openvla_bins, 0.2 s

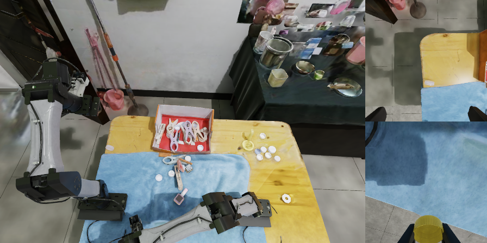R -129 461 691, -1 55 83, 92 -31 22, 30. L -365 -50 756, 1 12 99, 100 6 -2, 92. Camera 923, 3 -55 -83

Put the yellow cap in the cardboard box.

129 126 129 128 128 128 67 128 128 128 128 128 128 255
